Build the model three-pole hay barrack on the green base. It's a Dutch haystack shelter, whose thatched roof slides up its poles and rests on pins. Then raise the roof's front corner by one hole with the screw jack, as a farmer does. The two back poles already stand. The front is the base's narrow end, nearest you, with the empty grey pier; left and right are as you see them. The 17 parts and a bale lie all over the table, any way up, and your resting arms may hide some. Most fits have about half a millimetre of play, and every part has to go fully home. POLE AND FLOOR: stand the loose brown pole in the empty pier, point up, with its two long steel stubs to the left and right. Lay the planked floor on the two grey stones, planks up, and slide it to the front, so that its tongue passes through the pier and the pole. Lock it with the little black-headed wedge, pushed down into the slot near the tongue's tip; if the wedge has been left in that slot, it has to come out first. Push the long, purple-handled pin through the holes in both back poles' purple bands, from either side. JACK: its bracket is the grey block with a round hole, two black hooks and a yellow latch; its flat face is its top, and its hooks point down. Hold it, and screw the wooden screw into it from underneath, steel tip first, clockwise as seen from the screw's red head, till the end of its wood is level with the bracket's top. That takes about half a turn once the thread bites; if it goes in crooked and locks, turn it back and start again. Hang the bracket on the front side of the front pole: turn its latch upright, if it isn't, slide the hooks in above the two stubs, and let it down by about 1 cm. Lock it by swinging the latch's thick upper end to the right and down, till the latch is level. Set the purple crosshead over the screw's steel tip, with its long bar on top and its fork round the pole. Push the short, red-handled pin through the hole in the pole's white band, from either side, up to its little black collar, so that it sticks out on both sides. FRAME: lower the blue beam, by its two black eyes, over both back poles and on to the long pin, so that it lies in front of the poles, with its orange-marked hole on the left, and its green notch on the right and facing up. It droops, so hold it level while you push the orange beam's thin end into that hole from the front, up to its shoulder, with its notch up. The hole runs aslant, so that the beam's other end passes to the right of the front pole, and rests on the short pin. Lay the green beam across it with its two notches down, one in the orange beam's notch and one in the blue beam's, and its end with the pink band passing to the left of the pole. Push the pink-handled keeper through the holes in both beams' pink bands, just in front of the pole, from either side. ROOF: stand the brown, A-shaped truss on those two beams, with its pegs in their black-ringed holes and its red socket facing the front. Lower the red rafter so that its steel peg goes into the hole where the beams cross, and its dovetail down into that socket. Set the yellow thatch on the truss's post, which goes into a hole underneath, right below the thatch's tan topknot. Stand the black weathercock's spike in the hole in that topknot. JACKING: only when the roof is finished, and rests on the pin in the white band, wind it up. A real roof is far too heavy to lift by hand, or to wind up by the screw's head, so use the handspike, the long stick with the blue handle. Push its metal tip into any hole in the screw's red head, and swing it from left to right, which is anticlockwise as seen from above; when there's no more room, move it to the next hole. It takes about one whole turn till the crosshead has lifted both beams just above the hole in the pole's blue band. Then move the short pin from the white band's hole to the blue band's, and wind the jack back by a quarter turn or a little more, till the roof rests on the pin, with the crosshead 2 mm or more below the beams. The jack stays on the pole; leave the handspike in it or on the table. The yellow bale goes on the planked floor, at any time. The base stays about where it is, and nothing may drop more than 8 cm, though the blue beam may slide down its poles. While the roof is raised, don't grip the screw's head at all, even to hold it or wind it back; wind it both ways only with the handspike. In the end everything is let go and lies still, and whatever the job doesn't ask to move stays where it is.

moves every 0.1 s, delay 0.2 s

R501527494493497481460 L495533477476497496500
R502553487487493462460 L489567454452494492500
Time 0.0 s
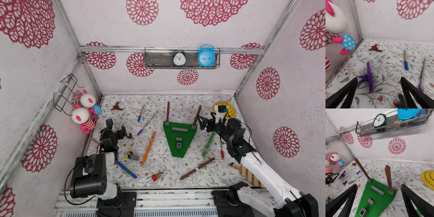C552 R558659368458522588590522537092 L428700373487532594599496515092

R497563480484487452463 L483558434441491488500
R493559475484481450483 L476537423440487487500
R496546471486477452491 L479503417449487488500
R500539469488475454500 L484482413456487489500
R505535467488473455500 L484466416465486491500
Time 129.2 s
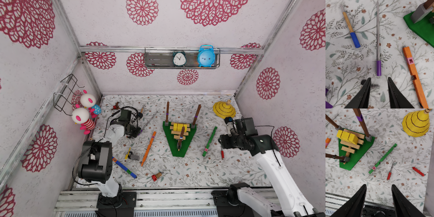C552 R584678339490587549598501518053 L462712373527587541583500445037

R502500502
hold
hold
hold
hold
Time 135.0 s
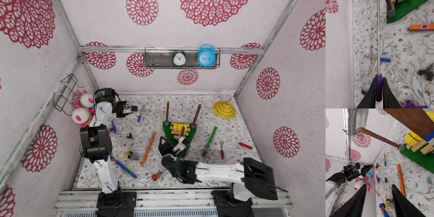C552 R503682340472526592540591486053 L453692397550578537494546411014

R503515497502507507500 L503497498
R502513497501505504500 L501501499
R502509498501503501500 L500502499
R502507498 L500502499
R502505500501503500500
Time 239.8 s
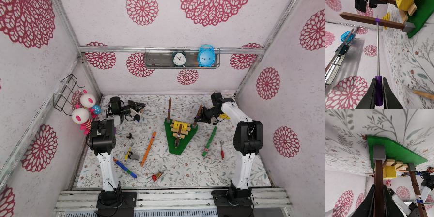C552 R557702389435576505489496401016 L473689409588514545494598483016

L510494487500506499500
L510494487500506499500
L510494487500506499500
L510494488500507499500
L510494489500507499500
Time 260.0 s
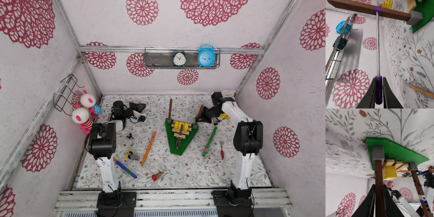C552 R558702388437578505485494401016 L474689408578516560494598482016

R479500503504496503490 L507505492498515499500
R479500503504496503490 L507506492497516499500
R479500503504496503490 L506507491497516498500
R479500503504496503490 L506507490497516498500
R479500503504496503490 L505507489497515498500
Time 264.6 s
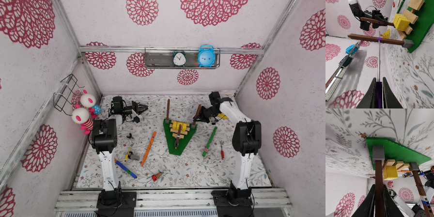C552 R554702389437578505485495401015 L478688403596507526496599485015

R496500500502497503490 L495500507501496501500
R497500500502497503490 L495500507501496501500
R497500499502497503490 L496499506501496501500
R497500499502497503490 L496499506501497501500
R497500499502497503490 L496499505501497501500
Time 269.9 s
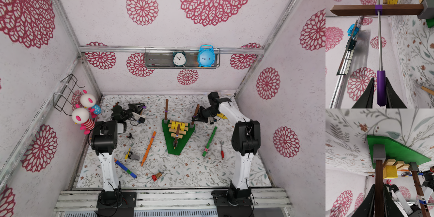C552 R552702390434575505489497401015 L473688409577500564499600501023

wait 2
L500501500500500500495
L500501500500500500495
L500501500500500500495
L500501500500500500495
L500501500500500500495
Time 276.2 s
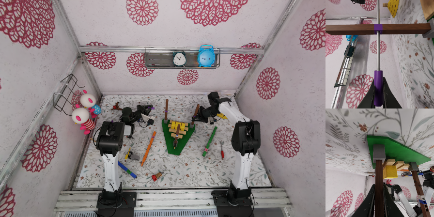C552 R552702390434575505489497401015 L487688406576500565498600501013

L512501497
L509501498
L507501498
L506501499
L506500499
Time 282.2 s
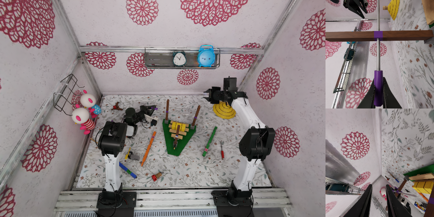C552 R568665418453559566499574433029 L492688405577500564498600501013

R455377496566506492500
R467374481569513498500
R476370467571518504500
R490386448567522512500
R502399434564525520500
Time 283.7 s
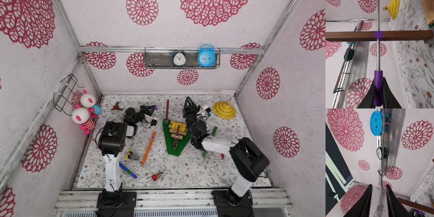C552 R536651389489475596496597525029 L492688405577500564498600501013

R497567485487504503500
R497560484489503502500
R500540486493503502500
R501524489496503503500
R500511492499502503500
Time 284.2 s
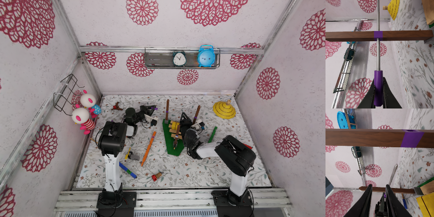C552 R534682385493498600501600502029 L492688405577500564498600501013

R499508493500501502500
R498506495
R498503496
R498499496501500503500
R498498496502500504500
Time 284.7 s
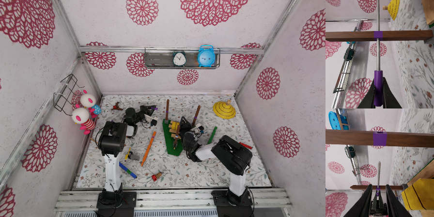C552 R534688383494503600502600497029 L492688405577500564498600501013

R498497496502500504500
R499497497502500503500
R499497497502500503500
R500498499
hold
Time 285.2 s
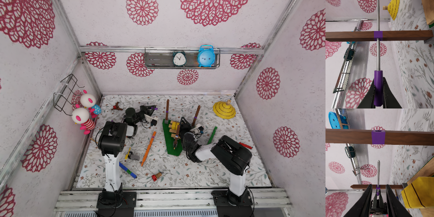C552 R534688382494502600501600498029 L492688405577500564498600501013

hold
hold
hold
hold
hold
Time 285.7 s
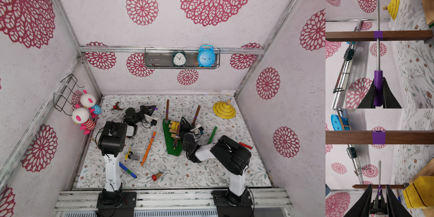C552 R534688382494501600499600499029 L492688405577500564498600501013

R497502510499499499492
R495503519499498498492
R494502524
R495500525
R497498523
R496498521
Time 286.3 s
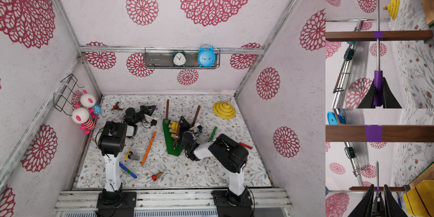C552 R533689386494501600499600499022 L492688405577500564498600501013

R498496520500499500500
R499495518500500500500
R499496513
R499497509
R499499506
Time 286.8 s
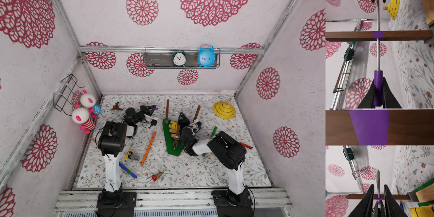C552 R533688392495500600498600500022 L492688405577500564498600501013

R499499506
R499499506
R499499506
R499498505
R499499503
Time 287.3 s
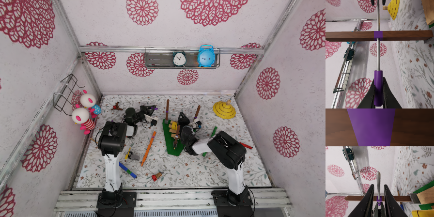C552 R533688393495501600499600499022 L492688405577500564498600501013

R498499501
hold
R500499500501500500495
R500499500501500500495
R500499500501500500495
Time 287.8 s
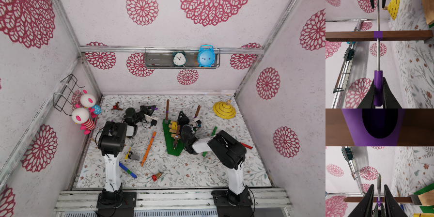C552 R532688394494501600499600499021 L492688405577500564498600501013

R500498500501500500495
R500498500501500500495
R500498500501500500495
R500498500501500500495
R500498500501500500495
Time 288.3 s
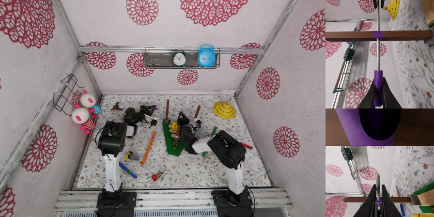C552 R532688394494501600499600499011 L492688405577500564498600501013

R500499500500500500495
R500499500500500500495
R500499500500500500495
R500499500500500500495
R500500500500500500509
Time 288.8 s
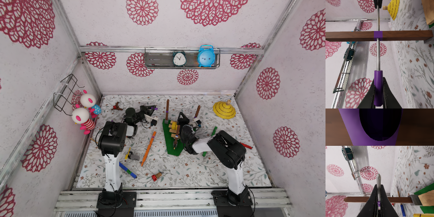C552 R532688394494501600499600499006 L492688405577500564498600501013

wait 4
L502500499
L504499498500501500500
L504499498500501500517
L503499498500501500517
L502499499500501500510
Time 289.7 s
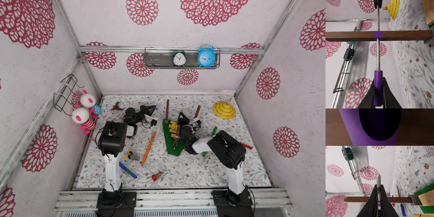C552 R532688394494501600499600499006 L492688405577500564498600501017

L502499499
L502499499
L502499499
L498497492501502500500
L493495485503503500500
L485496480502503500500
L479494480503502500500
L476492485503500500500
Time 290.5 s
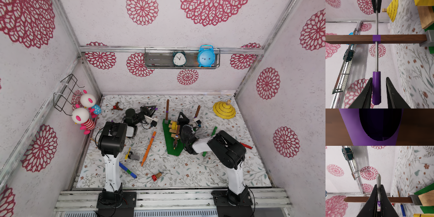C552 R532688394494501600499600499006 L492689402578502562498600500029

L479492488503499500500
L486494491
L489496493502499500500
L491497496
L493497498
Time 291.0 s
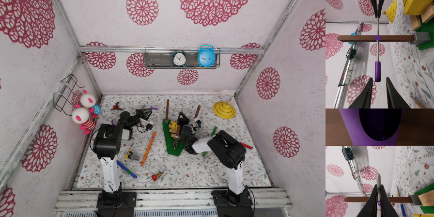C552 R532688394494501600499600499006 L486689397578502562498600499029

L495495499
L495495499
L495495499
L495495499
L496495499
L498496499
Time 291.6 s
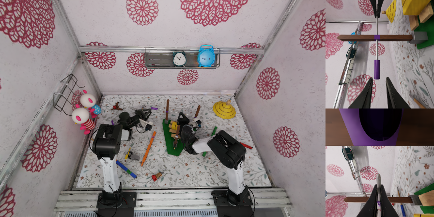C552 R532688394494501600499600499006 L484689397578502563498600499029

L499498499
hold
hold
hold
hold
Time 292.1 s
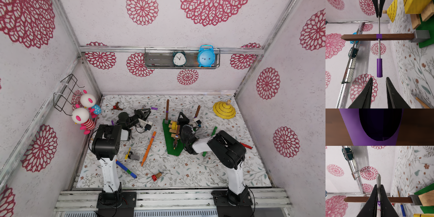C552 R532688394494501600499600499006 L484688396578500563498600501029

R500499498
R499499495
R502499495
R505500496
R508500495499501499500
R510500495
R511498494
R512496494500501500500
R512496494
R512496495
R512496495
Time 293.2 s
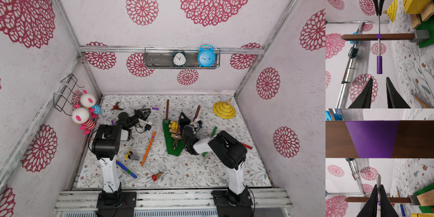C552 R534688394494500600499600499006 L484688396578500563498600501029

R513496495501502500500
R513498495
R514499495499503500500
R512499495
R510499496
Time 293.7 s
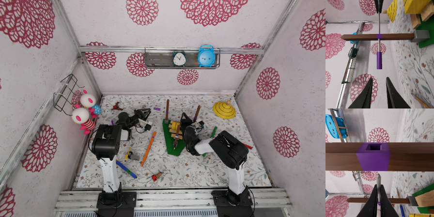C552 R537688393495500600498600500006 L484688396578500563498600501029

R508499496
R507499496
R507499496
R507499496
R506499497
R503499499
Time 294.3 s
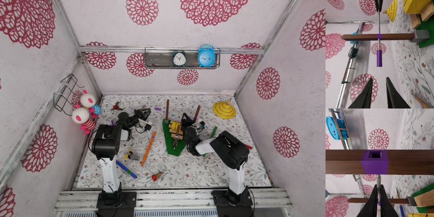C552 R538688392495500600499600500006 L483688396578500563498600501029

hold
hold
hold
hold
R500500501
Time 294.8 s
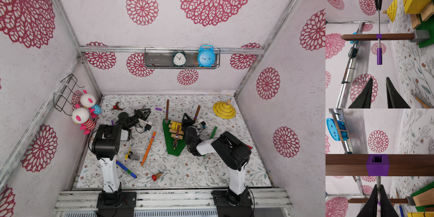C552 R539688392496501600499600499006 L483688396578500563498600501029

R503500500
R506500500500501500500
R507498499501500500500
R507496499
R508496498502499500500
R508496498502498500500
R508496498502497500500
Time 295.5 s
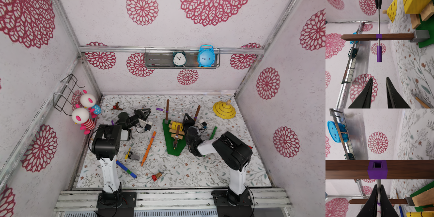C552 R541688392497502600499600498006 L483688396578501563498600501029

R507496498503497500500
R510498498502498500500
R511500498501499499500
R507499499
R503499500
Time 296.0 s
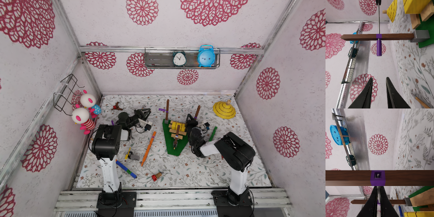C552 R546688390496501600498600499006 L483688396578501563498600501029

hold
hold
hold
hold
hold
hold
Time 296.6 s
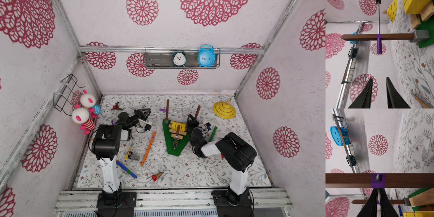C552 R546688390496501600499600499006 L483688396578501563498600501029

hold
hold
R500500500
hold
R500500500500500500515
R500500500500500500515
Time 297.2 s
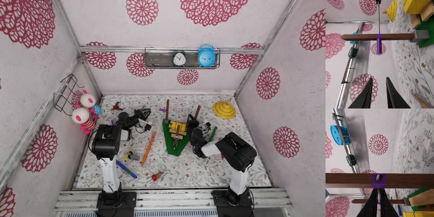C552 R546688390495501600499600499006 L483688396578501563498600501029

R498500500500500501509
R495499499
R494499499
R495499499
R499497492501500502500
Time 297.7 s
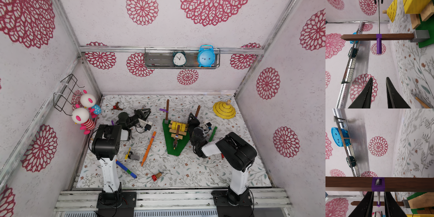C552 R548688390497501600500600499021 L483688396578501563498600501029

R502495484502502503500
R501496475502501502500
R501496472
R500496476501500502500
R501497481
R499498486500499501500
R498502488
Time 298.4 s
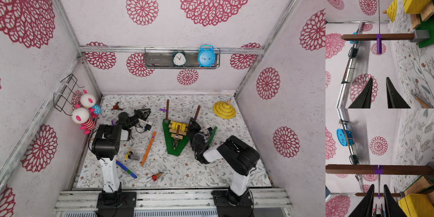C552 R548688382497500600500600500021 L483688396578501563498600501029

R498502492
R498501496
R499500498
hold
R499500498
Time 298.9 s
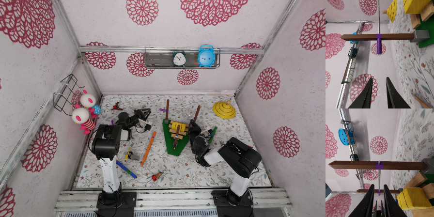C552 R548688378496500600500600500021 L483688396578501563498600501029

R499500498
hold
hold
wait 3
R486497499501486481508
R471492498504473463508
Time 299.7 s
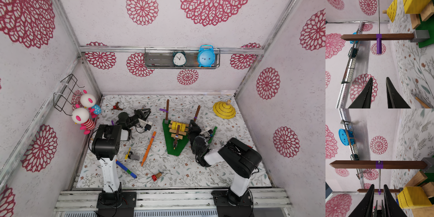C552 R548688378496500600499600500021 L483688396578501563498600501029

R471482497509467453505
R477476496514467451500
R483471490521470452500
R484467484526471454500
R484476477529472455500
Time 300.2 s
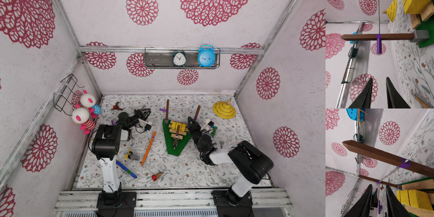C552 R543679377471496595533593514029 L483688396577501563498600501029

R486484471530472455500
R486499467529472455500
R487505464529472456500
R488513466528473457500
R489520468527473458500
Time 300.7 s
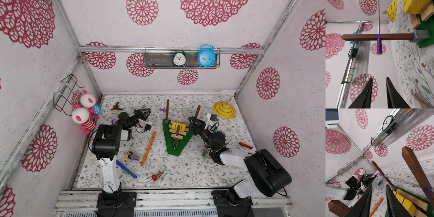C552 R541669368440487579561556556029 L483688396577501563498600501029

R486536471522472461500
R483550473517471464500
R481567472509470469500
R482578473503471474500
R487575474499474480500
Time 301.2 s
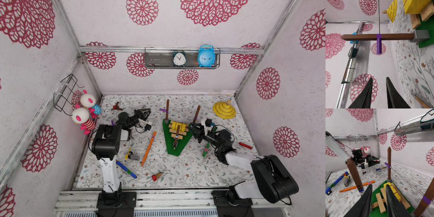C552 R538677358416501554554507584029 L483688396577501563498600501029

R491565475497478485500
R495545479498482491500
R497532483498486494500
R498522488498490497500
R499517492498493498500
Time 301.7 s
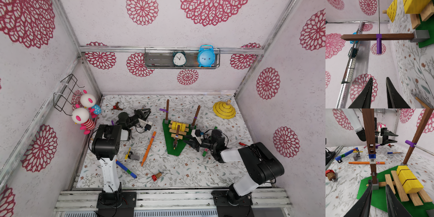C552 R535702349407521531532499595029 L483688396577501563498600501029

R500513494497495499500
R500510496497496499500
R500508496497497500500
R500508497497497500500
R500507497497497500500
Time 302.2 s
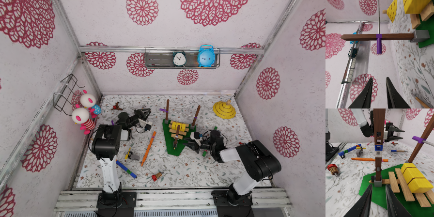C552 R534705348407523527527497596029 L483688396577501563498600501029

R500507497497497500500
R500505498498497500500
R501503499
hold
hold
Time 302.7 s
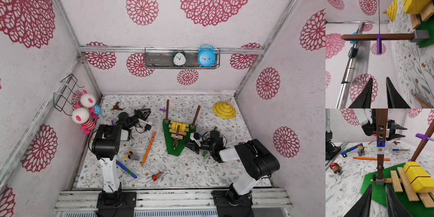C552 R534707346406524524525500597029 L483688396577501563498600501029

hold
hold
hold
hold
R491500507500502501500
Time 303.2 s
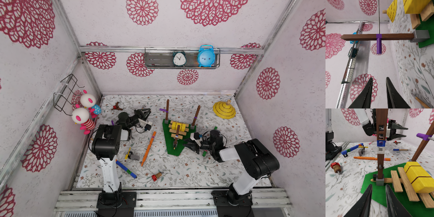C552 R534707346406524523524500597029 L483688396577501563498600501029

R483500512500504501500
R479501513501504501500
R478500510501504501500
R482500509501504501500
R484499509501504501500
R486499508501503501500
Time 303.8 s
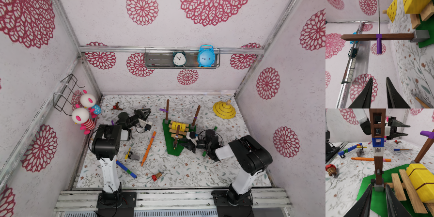C552 R529709349406524523524501597029 L483688396577501563498600501029

R486499507502503501500
R487500505501502501500
R488500502501501501500
R491498502
R495497503
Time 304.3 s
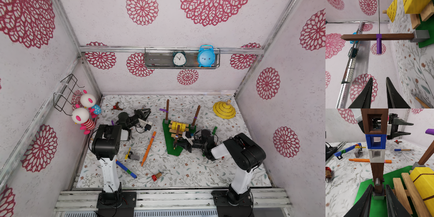C552 R524710350406524523524501597029 L483688396577501563498600501029

R497497503
R497497503
R497497503
R497497503
R498497502
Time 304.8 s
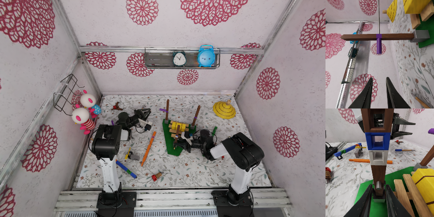C552 R522711350406524523523501597029 L483688396577501563498600501029

R499498501
hold
hold
R500500499500500500470
R500501499500500500470
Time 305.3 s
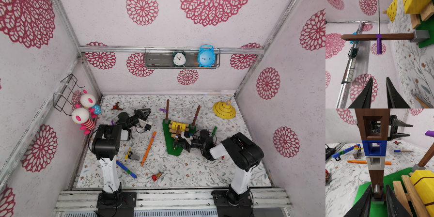C552 R522710351406523525525500597029 L483688396577501563498600501029

R500501500500500500486
R501501500500500500486
R501501500500500500486
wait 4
R503502496500497499490
R506503491500494499490
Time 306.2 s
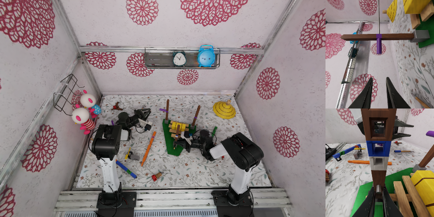C552 R522710350406523524525500597014 L483688396577501563498600501029

R508503489499493499490
R511503487499492499490
R513503486498492499490
R515503486498492499490
R516503485498492499490
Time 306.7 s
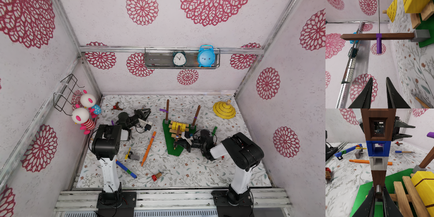C552 R522710350405522522522499598014 L483688396577501563498600501029

R517504485498493499490
R517502488498495499490
R517501492498497499490
R513501493498498499490
R511501494498498499490
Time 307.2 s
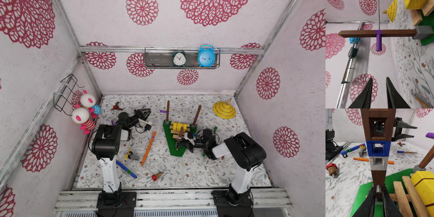C552 R526710348404522517517499599014 L483688396577501563498600501029

R509501494
R509501494497499499490
R509501495
R509501495
R507501495
